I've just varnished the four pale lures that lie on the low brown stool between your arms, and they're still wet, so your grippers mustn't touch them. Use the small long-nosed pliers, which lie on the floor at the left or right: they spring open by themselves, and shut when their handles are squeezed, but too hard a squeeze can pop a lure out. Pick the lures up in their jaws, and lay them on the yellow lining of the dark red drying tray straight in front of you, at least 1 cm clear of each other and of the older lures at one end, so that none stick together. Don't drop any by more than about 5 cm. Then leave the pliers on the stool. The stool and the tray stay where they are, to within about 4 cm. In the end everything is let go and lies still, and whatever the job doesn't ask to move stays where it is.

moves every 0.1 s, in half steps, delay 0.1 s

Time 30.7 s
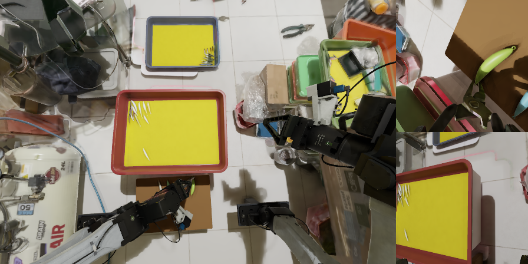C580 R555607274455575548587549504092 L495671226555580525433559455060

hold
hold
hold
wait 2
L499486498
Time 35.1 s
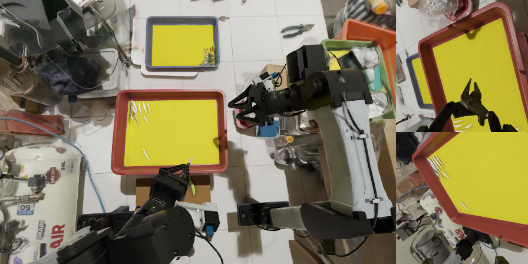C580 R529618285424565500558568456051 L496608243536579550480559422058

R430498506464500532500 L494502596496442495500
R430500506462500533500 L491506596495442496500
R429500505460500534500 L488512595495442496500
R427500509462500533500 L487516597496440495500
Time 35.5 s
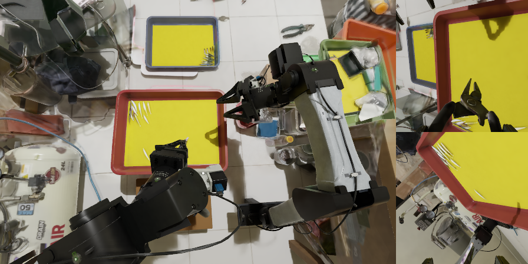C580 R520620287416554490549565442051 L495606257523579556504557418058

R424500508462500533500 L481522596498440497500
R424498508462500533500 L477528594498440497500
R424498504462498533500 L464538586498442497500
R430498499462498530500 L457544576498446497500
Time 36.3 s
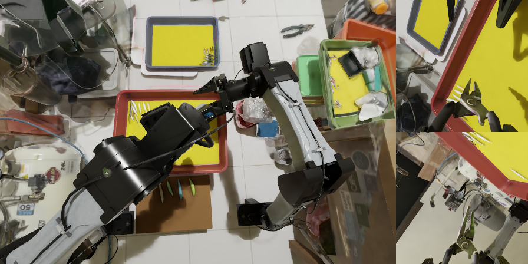C580 R502622293406528482532560426051 L486612279500581559545553428058

R461510474472496508500 L461528501500486503500
R468504474478496507500 L470510500503490500500
R473500473482496506500 L480504503504492502500
R473496470486496505500 L484508502502494503500
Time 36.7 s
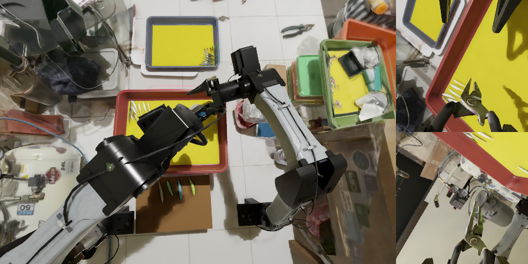C580 R497626293405525480530554421051 L483614278498581558547552429058

R472492468489496505500 L485512503501494504500
R475486466491494504500 L485514503501494504500
R477478465492494503500 L485512503501494504500
R481476467496494505500 L488510504501494504500
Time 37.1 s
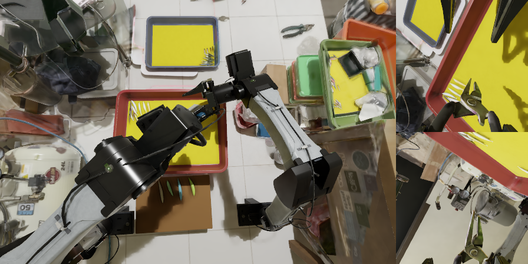C580 R494628293405524479530551419051 L482616278497581558547552429058

R486476471499496506500 L492502503
R490480470498496504500 L496502501
R492480472498494504500
R493480473500494503500
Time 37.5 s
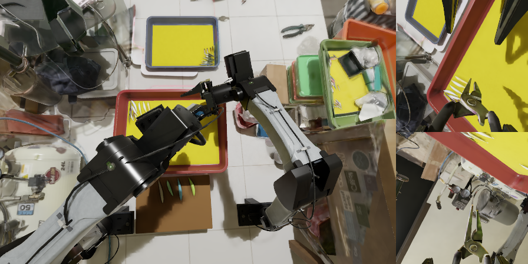C580 R493627292405523480530550419051 L481616279495581558548553430058

R493480473501494504500
R493480478504494505500
R497484485504496505500
R497494492
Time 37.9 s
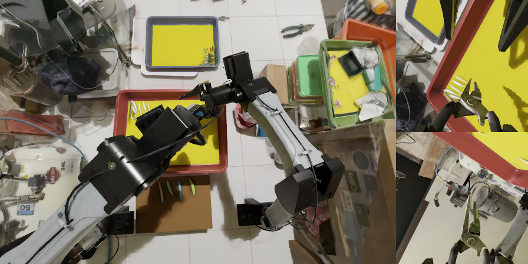C580 R493625289405522478531551419051 L481616279495581559548554430058

R500502497
R500504500
hold
hold
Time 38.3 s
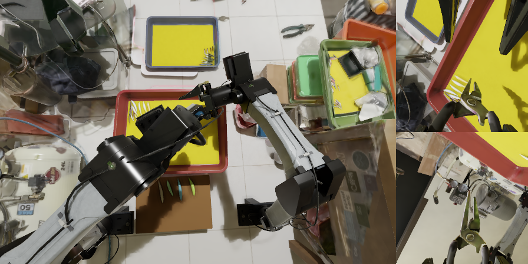C580 R492625289405522477531551420051 L481616279495581559548554430058

R481506491499500498500
R463510483497498500500
R451512474492498499500
R455512476486500495500
R467510485484504492500
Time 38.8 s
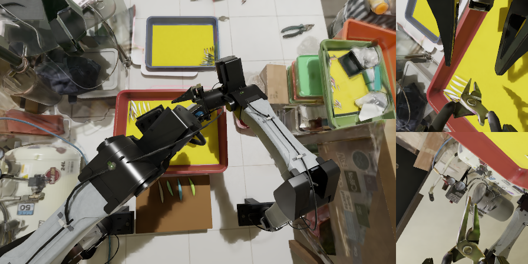C580 R486626286405519475532556423051 L481616279495581559548554430058

R475510493487506492500
R479508498490506493500
R482506499491506494500
R483506500494506495500
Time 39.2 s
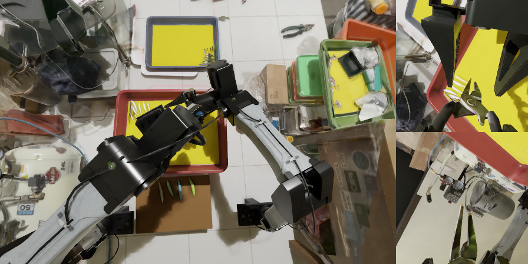C580 R481627284406519473533553422051 L481616279495581559548554430058

R488508501494506495500
R487506502495506494500
R485504503495506494500
R485504503496506495500
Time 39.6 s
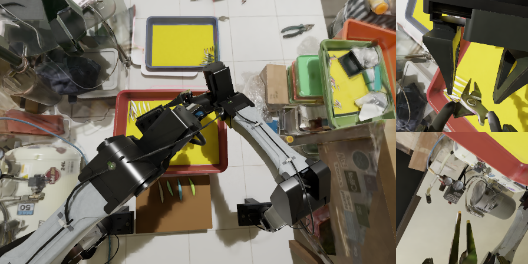C580 R479627283406519473533551421051 L481616279495581559548554430058

R489504505496506495500
R496508508496508495500
R499508508496508495495
R499506508496506495495
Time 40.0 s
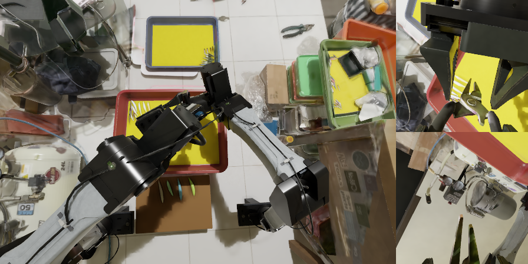C580 R478628282406519473533551421050 L481616279495581559548554430058

R500502507498506494490
R499500508499506496490
R499498508500504497490
R499496506502502499490
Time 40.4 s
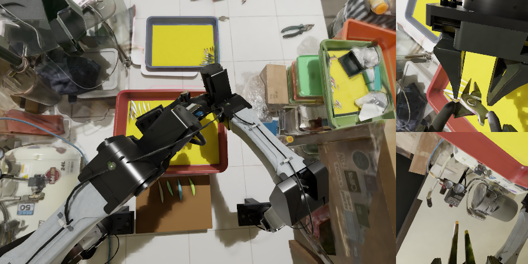C580 R478629283406520474533549419037 L481616279495581559548554430058

R498494504502502499490
R500492503501502502490
R498492501501500502490
R500492500501498502490
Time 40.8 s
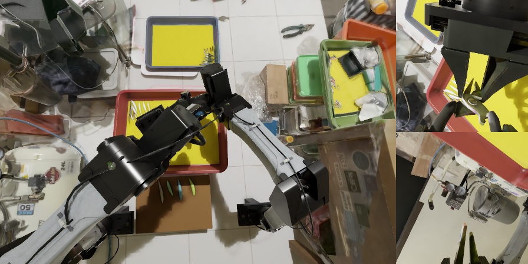C580 R477629283405521476532549419024 L481616279495581559548553430058

R500494497501498502490
R500492500502498503495
R500492500502498503495
R500492500502498503495
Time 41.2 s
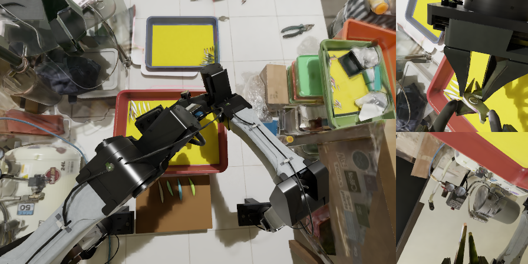C580 R478629283405522476532548418023 L481616278495581559548553430058

R500492500502498503505
R500492500
R500494500
R500494500
hold
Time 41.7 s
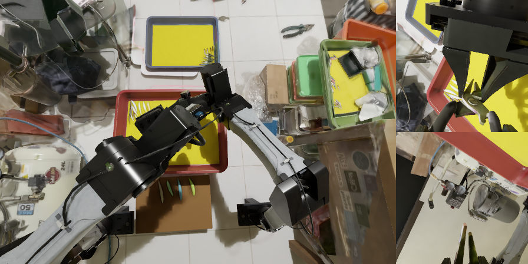C580 R477629283405521475532549419023 L481616278495581559548553430058

hold
hold
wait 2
L501502502500500500514
L501502502500500500514
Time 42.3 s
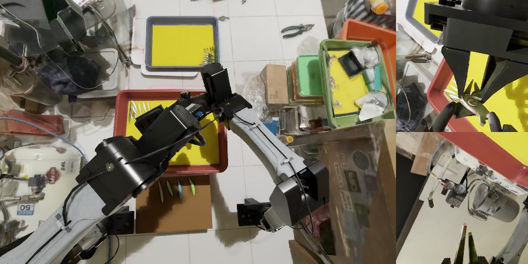C580 R477628283405520475532549419023 L481615278495581559548554430064

L501502502500500500508
hold
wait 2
L501506504498504507500
L499512506497508512500
